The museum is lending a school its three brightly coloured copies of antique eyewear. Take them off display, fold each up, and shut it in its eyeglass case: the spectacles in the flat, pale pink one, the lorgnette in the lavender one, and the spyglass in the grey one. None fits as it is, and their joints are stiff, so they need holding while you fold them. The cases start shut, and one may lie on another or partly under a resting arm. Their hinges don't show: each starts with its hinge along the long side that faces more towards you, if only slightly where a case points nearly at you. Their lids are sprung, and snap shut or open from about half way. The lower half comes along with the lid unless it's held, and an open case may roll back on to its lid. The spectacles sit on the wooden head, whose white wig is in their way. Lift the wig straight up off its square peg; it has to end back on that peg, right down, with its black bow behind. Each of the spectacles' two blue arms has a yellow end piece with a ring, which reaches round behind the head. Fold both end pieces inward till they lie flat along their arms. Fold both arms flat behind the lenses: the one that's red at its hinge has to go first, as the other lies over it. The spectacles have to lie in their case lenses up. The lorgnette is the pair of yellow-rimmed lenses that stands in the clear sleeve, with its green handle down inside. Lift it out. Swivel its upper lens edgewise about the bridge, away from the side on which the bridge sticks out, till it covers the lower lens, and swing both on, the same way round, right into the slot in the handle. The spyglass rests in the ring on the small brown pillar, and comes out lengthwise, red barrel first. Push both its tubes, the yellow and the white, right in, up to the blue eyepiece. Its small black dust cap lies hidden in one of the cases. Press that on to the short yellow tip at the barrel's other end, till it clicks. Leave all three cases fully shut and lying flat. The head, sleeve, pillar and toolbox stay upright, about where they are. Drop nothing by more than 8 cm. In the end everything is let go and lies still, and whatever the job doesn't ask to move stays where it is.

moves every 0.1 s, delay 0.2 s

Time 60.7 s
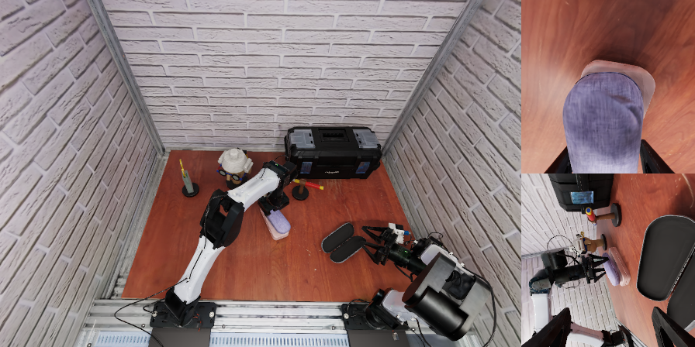C551 R590695338430528566514596474077 L514714370500600499585500553058

L500501500500500500488
L500491500
L500481499
L500473499
L500468500
R490508499493492489509 L499474498
R479515499486483479510 L497482496
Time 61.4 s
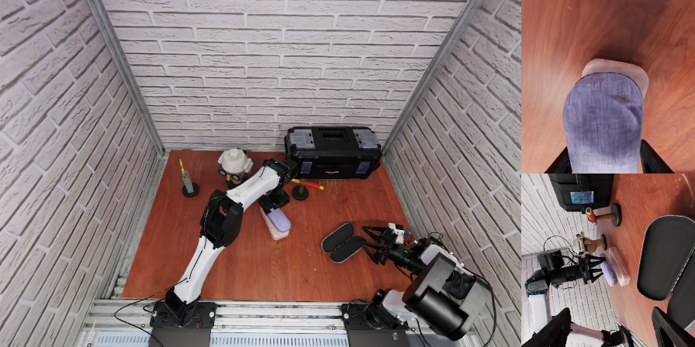C551 R590695338430528566514596474077 L514708371501600500585499553058

R471514501486477470505 L496491495497500502490
R472511504489477466500 L497495496
R473510507493480464500 L483501494501501499490
R474510509497482462500 L468507492504501497490
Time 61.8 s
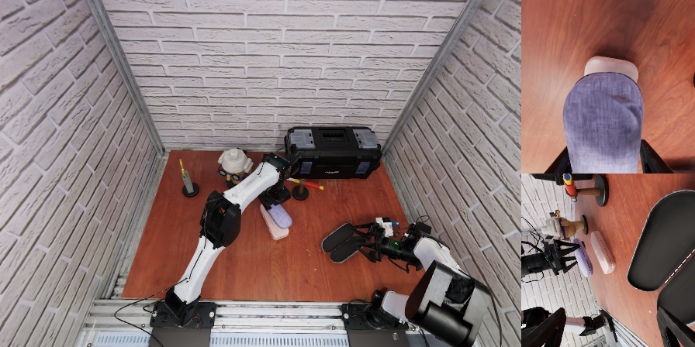C551 R581697338425547546538588472086 L514703371501600500585499553058

R473508513503484461500 L447510482504500497490
R474505517508485461500 L441503484506499496490
R470502521516487462500 L440502485506499496490
R468499525521489464500 L441506482505500497490
